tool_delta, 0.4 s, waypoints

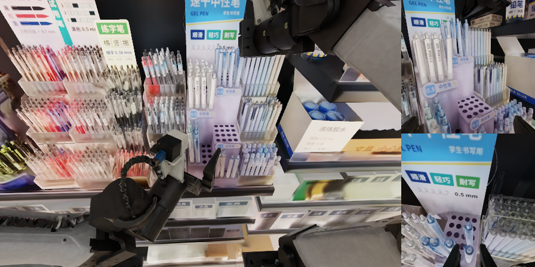R 112 145 459, -19 44 88, 98 0 21, 22. L -1 294 273, 48 -20 85, 87 2 -49, 93. Camera 544, 1 69 72, 100 -2 0

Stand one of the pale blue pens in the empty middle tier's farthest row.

R497500512500501500499 L499500500
